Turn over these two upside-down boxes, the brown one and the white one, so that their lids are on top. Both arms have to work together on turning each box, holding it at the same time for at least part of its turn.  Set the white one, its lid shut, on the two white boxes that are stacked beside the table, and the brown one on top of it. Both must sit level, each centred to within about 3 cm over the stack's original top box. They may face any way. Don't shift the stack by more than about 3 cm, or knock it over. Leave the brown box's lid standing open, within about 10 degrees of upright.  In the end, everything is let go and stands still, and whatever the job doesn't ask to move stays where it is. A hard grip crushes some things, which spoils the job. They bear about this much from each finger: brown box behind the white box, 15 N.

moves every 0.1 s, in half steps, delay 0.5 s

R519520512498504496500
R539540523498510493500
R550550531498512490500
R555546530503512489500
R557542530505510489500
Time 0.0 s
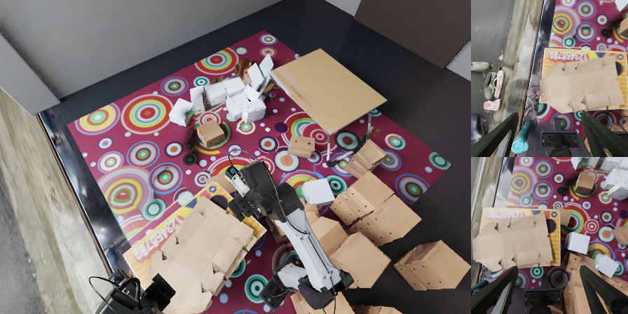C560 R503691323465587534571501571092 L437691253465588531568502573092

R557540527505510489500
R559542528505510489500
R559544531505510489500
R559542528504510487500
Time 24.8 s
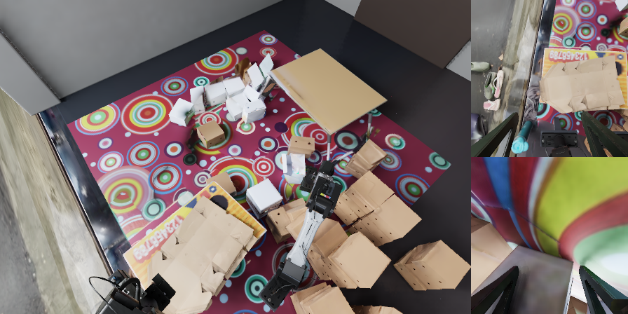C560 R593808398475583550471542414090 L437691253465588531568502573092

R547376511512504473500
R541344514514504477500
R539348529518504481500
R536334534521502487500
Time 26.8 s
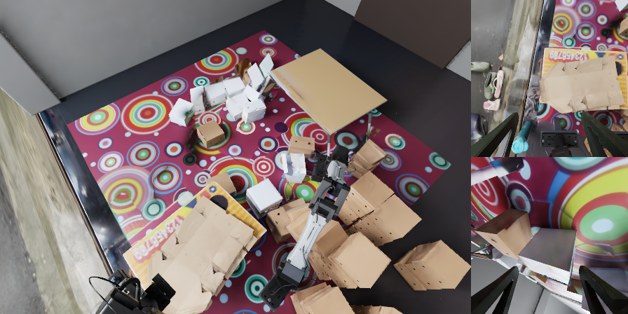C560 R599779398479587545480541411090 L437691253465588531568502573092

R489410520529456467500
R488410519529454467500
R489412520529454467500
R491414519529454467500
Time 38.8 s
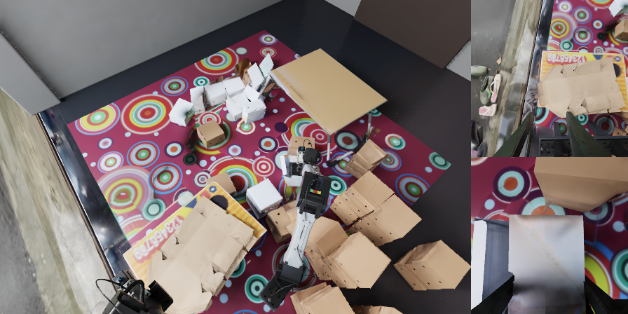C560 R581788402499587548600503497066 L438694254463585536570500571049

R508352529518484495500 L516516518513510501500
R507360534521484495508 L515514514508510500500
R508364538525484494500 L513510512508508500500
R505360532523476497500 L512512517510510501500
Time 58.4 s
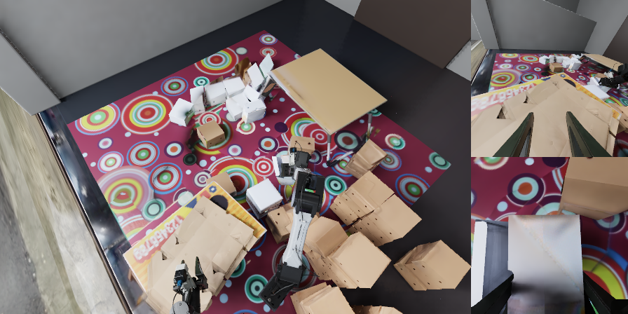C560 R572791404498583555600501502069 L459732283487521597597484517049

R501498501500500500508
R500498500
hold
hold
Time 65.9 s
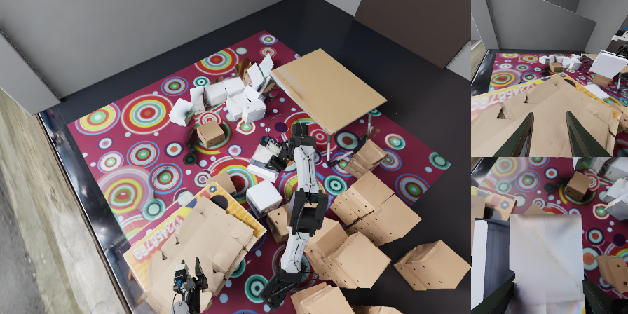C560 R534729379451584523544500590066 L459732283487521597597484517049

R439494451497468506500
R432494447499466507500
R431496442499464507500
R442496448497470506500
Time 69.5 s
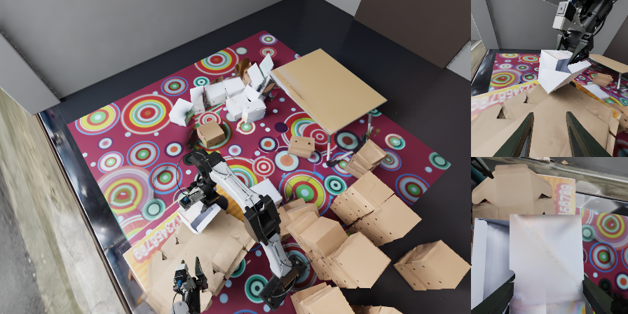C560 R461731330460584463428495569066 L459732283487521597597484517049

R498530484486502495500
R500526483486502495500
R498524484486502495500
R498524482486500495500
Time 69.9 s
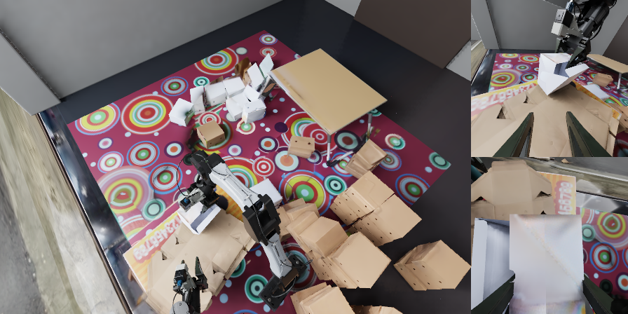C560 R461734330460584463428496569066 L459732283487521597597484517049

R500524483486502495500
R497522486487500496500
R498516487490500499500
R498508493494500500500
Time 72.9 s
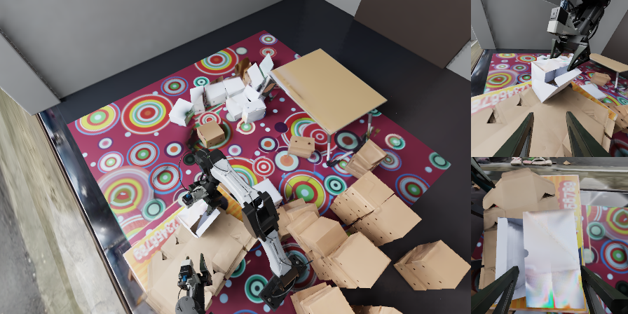C560 R465733330461581456432506573090 L463731286489521597598485515049

R542454482491540536495 L506518505
R542456482490540534495 L506518505
R542456482491538536495 L506520505
R541458483491538536495 L506518505
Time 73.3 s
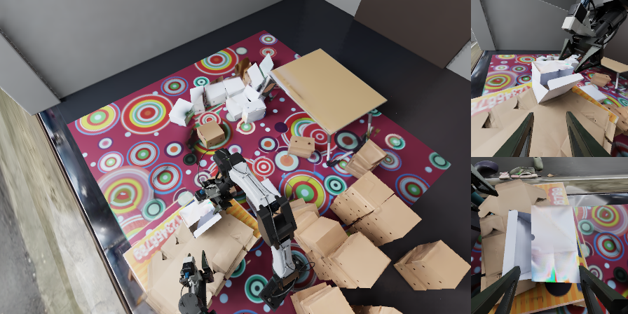C560 R473730331444575465446499584085 L464731288489520597598485515049

R540462480490538537495 L506520505
R539464479490538537495 L506518505
R536472474488538536495 L506518505
R532478469487536534495 L507518504
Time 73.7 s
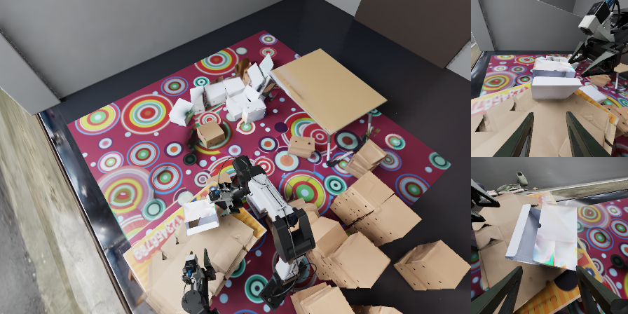C560 R481730329428565476466497594078 L466732290489520597598485514049

R520488464484536534495 L507518504
R512494461484536534500 L506520505
R502500460478534532500 L504518504
R500502465474532528500 L503518503
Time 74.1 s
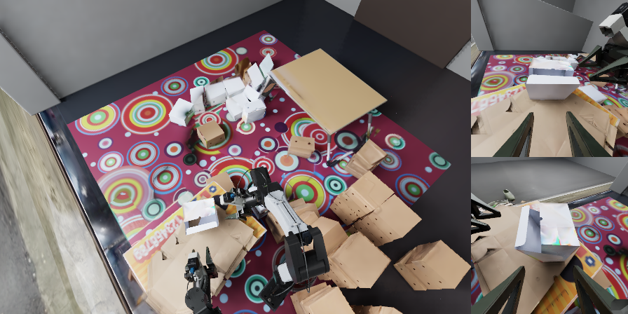C560 R489731327415552492488496599071 L468733292489520597598485514048

R498502473471528522500 L504514501
R497498480475518515500 L501514499
R495496490483516512500 L500512497
R496494493492516512500 L498510496
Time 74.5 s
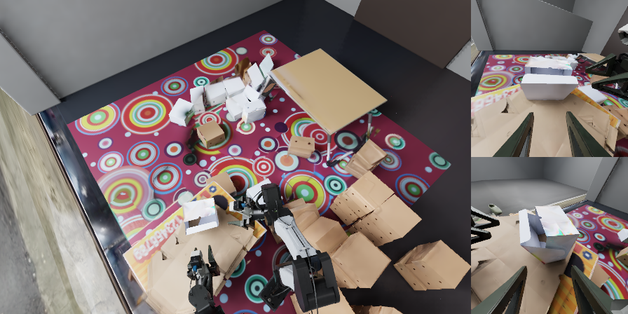C560 R492733322408538510508493599066 L469735293489520597598485514048

R495496490493514510500 L498508496
R497498492493516510500 L500508497
R496496496496516510500 L501508496
R496496496497516509500 L500506497
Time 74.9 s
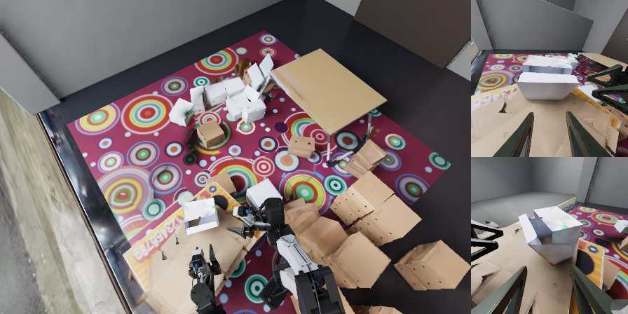C560 R492736318406529519521505598066 L470736294488520597598485515048

R497492500499512507500
R500486506502508504500
R500482508504504504500
R499480507507502504500
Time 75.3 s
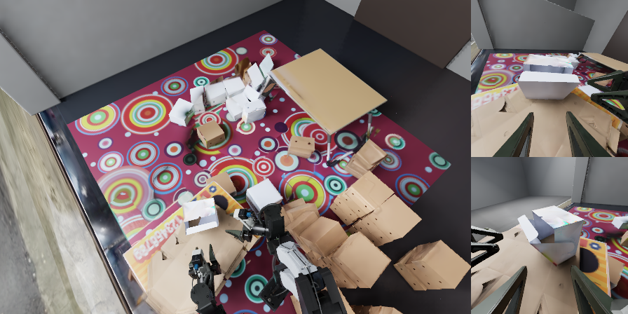C560 R491738316406526524527510596066 L470736294488521597598485515048

R499480504509502503500
R499482504509502503500
R499484504507500501500
R499490501
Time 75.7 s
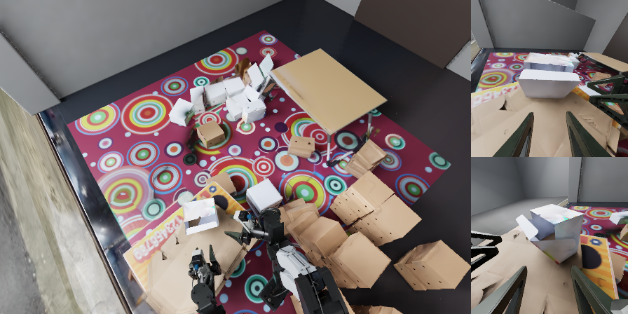C560 R491739315407525527532514594066 L470737294487521597597484516048

R499492501
R497492503
R497494503
R497494503
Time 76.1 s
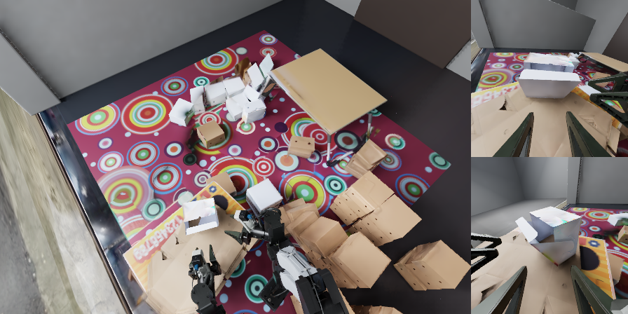C560 R491738315407524529532513594066 L470737294487521597597484516048

R499494504
R499492504
R499492504
R499494504
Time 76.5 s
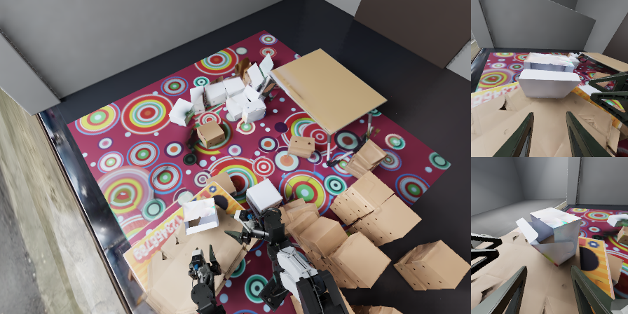C560 R491738315407523529532513594066 L470737294487521597597484516048

R499496501
hold
hold
hold
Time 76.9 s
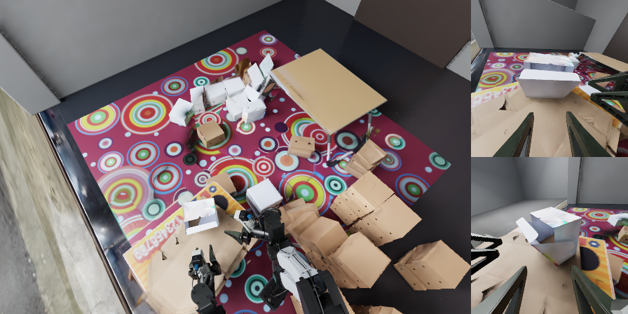C560 R491738315407524529532513594066 L470737294487521597597484516048

R491502495501514501500 L487502507500514500500
R483504489501526501500 L472502515500526500500
R483514486494540500500 L468498525501540501500
R493534493486552498500 L474476536509550505500
R499536507486560498500 L481474534512558508500
R506540514486566498500 L482478530510558507500
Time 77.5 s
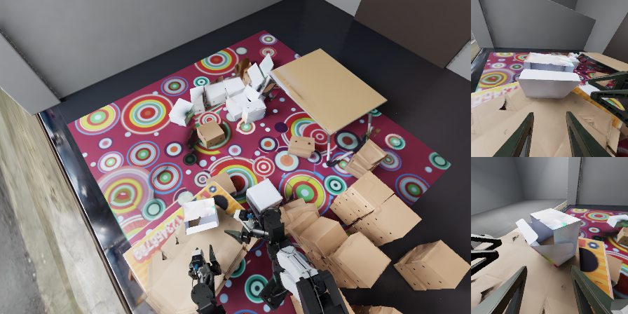C560 R491736315407523529532511594066 L470737294487521597597484516048

R510544518486570498500 L482482527510560507500
R516542518490572499500 L481480526512558508500
R520540522491574497500 L478476526513558510500
R526546522490574496500 L475474523516556512500
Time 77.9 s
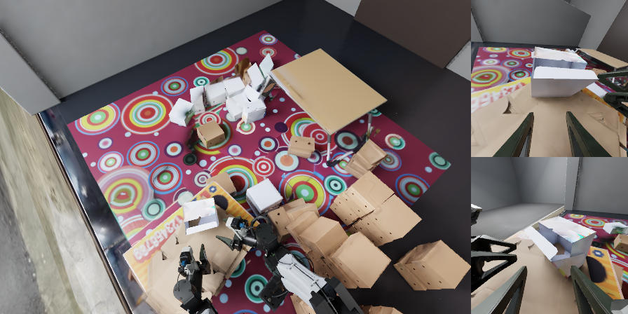C560 R483733309409519536538507592066 L461741296499524597598481506048

R525546546494560500500 L483490533520542516500
R520542563499546504500 L490504540526528519500
R519548556497530500500 L501516531517518511500
R515550545496518496500 L504518531507512501500
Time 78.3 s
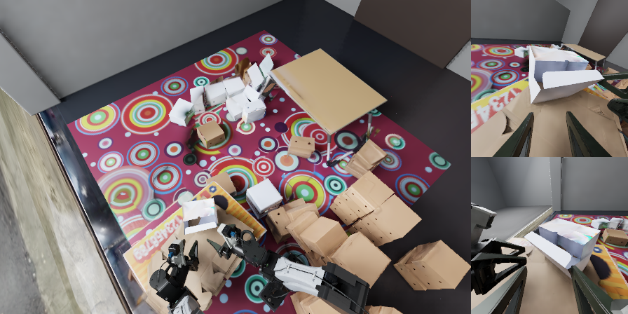C560 R477735306418520554556509582066 L456742301523526594596476483048

R508540538496510499500 L501510534507508501500
R505532530496506499500 L498502531507506501500
R500526517 L503502523503504497500
R496516510 L505496521
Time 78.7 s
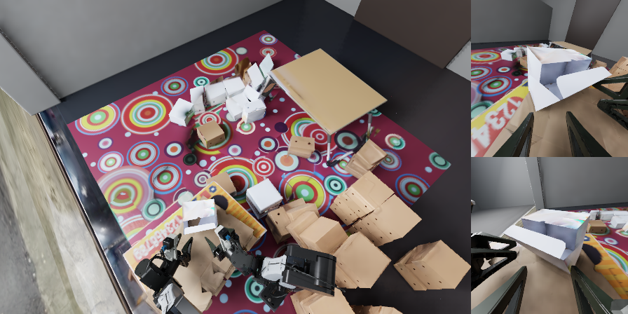C560 R476742309432521570573510568066 L452745306538523590592482466048

R493512507 L506492520
R494510503 L510494515
R496508502 L510496512
R496508502 L513500510
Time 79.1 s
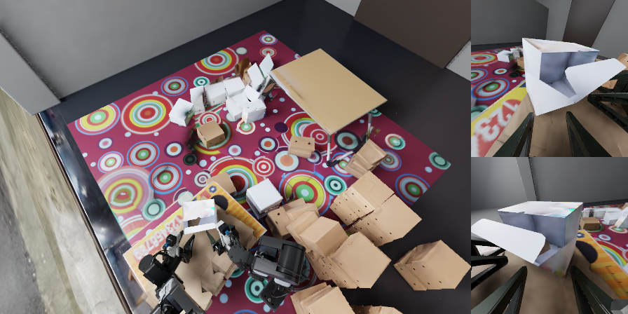C560 R476747315436522574577510563066 L453749309540522589591484463048

R496510499 L514502505
R496512496 L518504504
R494512495 L523504502498504496500
R493512496 L526502502498506496500
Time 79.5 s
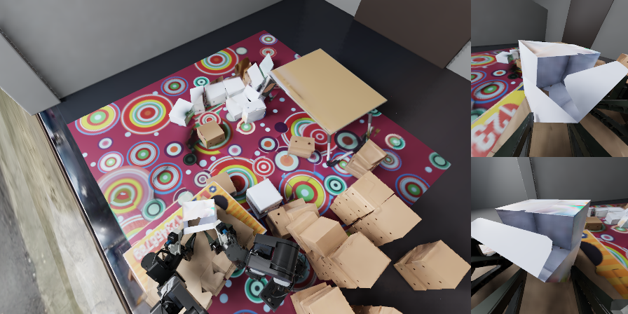C560 R474748316436522573576510564066 L454748311540521589591485462048

R494512495 L527502501497508494500
R494512492 L525502499498508493500
R494510492 L525500499500508494500
R494510492 L527500498498510493500
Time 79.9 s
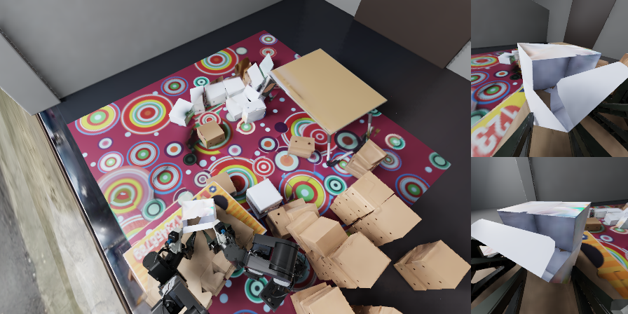C560 R473747316437522575578509562066 L454748313538521590592486464048

R494510492 L527500498498510493500
R494510492496496502500 L524500498500510494500
R493508490496496502500 L523500499500510494500
R493508490497494500500 L521500498500508494500
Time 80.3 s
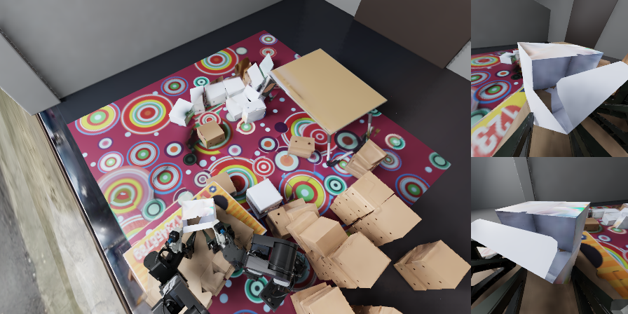C560 R473747317439522576579509561066 L454748313537521590593487465048

R493506490497494500500 L521498498500508494500
R493506490497494500500 L520500497500508494500
R493506490497494500500 L518500498500508497500
R493506490497494500500 L518498498500508497500
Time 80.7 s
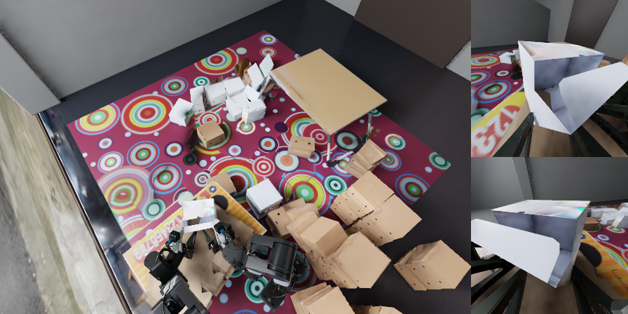C560 R473748317440522577580509560066 L454748313537521590593486465048

R493504490497494500500 L518498498500508497500
R493504490499492499500 L518498498501508499500
R493504490499492499500 L518498498501508499500
R493504490499492499500 L518498498503508497500
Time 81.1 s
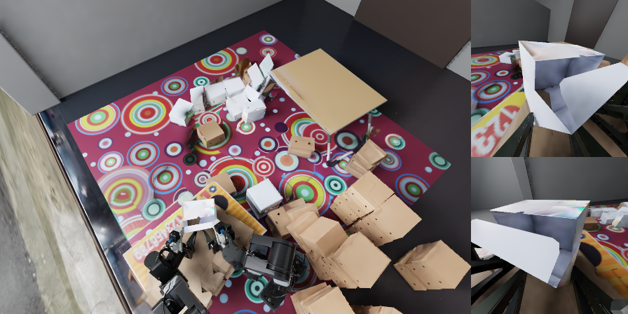C560 R473748317440522577580509559066 L454748313537521590593486465048

R493504490499494499500 L517498500501508499500
R494504492499494499500 L518500498500508497500
R494504492499494499500 L517498500501508499500
R494504492499494499500 L517498500503508497500
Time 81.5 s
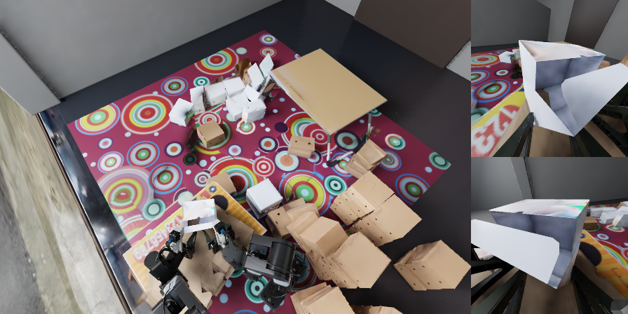C560 R473748317440522577580510559066 L455748313537522590593485465048

R494484492499494499500 L517478500503508497500
R494464492499494499500 L518458498503508497500
R490436493500492506500 L517438500503508500500
R486410498503494514500 L513422504507508504500
R490400507500496517500 L516414512506508505500
R496396516495496517500 L522410523503508506500
R506402528485494516500 L535416533495506506500
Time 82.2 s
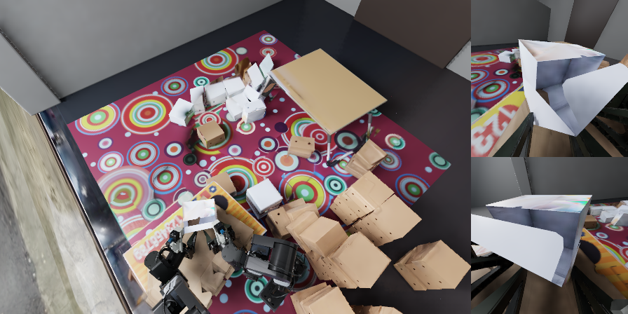C560 R474750316441526577580507559066 L455748313538522590592483465049

R514408532478492518500 L541424538487502505500
R515418534474488516500 L542436543482498505500
R515428531471484516500 L539444546480496503500
R514434529471480516500 L537450549480494503500
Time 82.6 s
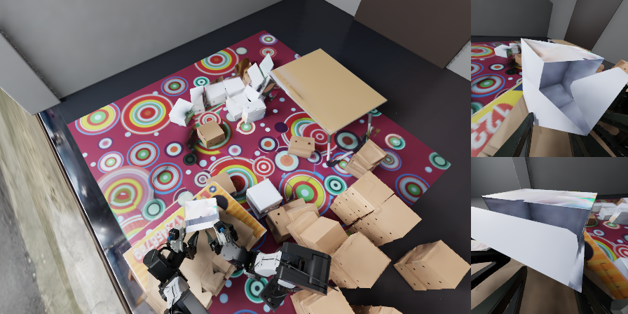C560 R477745316443534575580505559066 L458743311539527588591475467049

R513438527472478515500 L535452550480492501500
R513440527473476513500 L533450550479490499500
R512438528476474511500 L533450553479488499500
R512442531478474509500 L533452553479488496500
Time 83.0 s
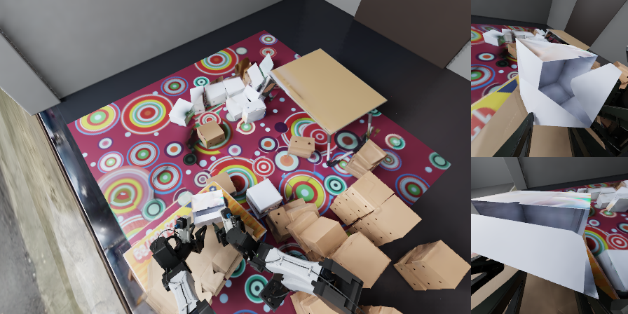C560 R485740321447549569583512555066 L467738315542540582589466471049

R515448531478472506500 L534458554477488495500
R518452533479472505500 L538464556477490492500
R521456536480474503500 L541470558476490491500
R521458536482474502500 L541472558476490488500
